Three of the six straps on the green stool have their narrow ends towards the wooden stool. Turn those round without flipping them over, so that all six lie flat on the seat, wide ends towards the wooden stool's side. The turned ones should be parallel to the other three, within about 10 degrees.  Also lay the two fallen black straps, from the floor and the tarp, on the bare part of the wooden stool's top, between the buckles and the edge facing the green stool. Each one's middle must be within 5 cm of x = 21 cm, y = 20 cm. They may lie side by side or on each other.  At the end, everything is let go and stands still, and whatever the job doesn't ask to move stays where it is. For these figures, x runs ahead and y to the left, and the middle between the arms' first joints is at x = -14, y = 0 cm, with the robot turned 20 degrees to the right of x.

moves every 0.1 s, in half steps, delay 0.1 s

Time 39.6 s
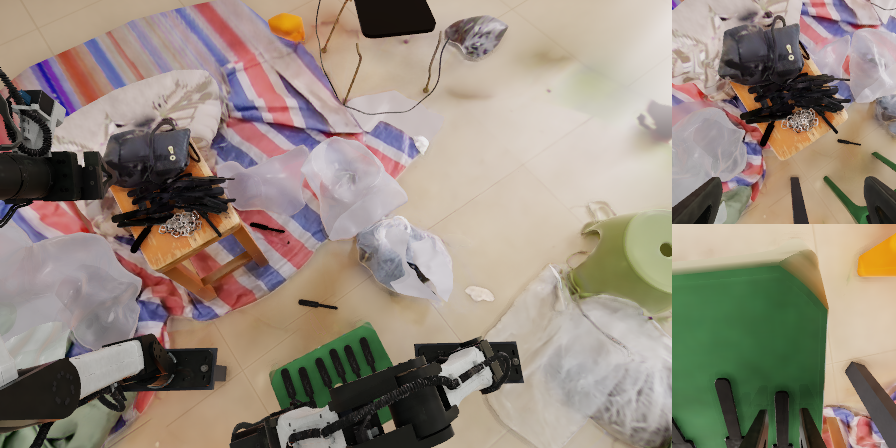C567 R478735232500600501408501462020 L400635326500587549600499502094

R518514502
R516506501
R508494501
R506486502
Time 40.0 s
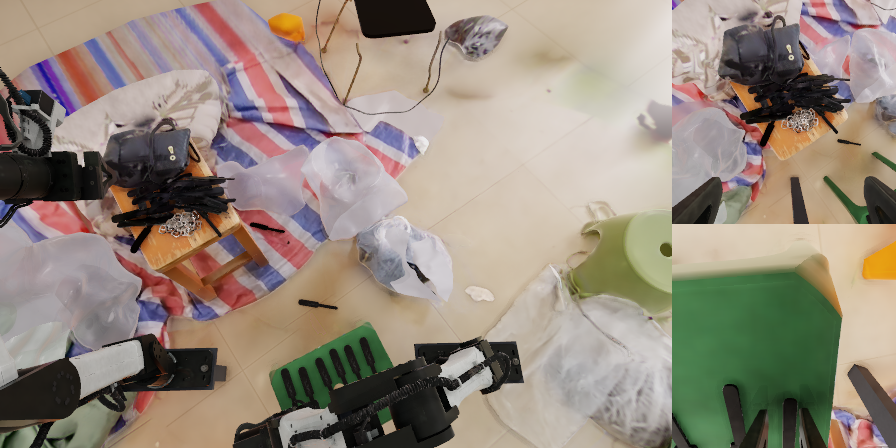C567 R480736232501600502408502461020 L400635326500587549600499502094

R506468502
R506450502
R506440502
R498430499
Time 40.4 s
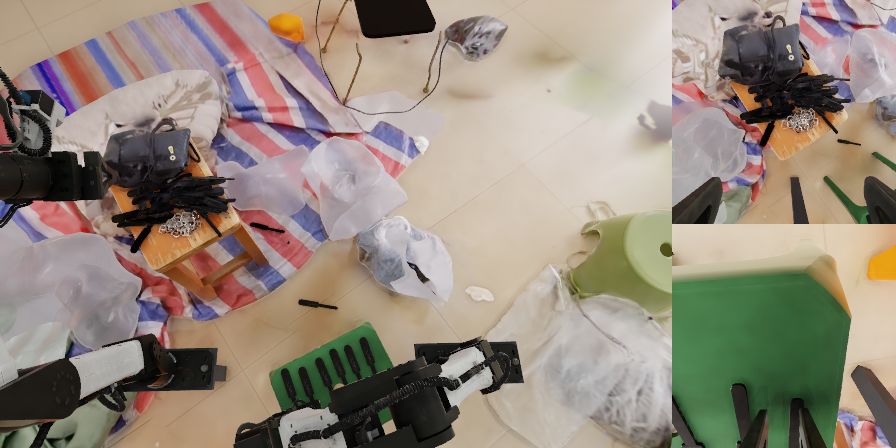C567 R481735233503600502408504461020 L400635326500587549600499502094

R494438498
R492452498
R490462497
R489466496
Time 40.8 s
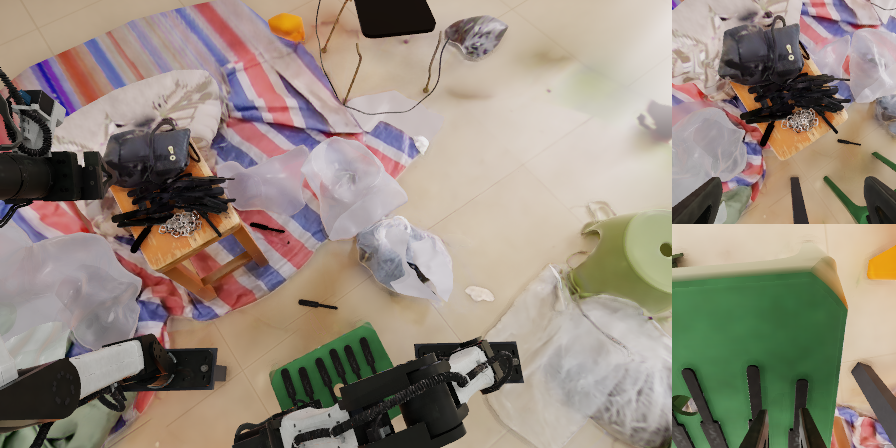C567 R482731233504600503408505461020 L400635326500587549600499502094

R487466496
R485466495498500506500
R487468496498500506500
R490478497
